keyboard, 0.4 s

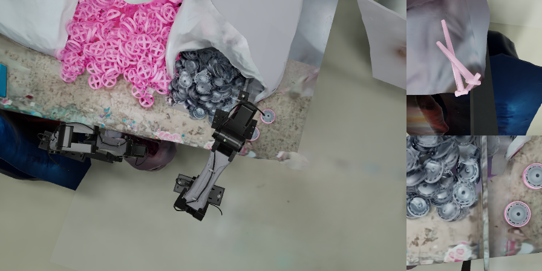R 124 1045 225, 15 89 44, 95 -1 -30, 92. L -402 1441 159, -44 90 4, -14 -3 -99, 28. Camera 1351, 1 99 16, 100 -1 0

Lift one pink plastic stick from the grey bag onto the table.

L> a5 f11 w2 k10 e21 l1 x1
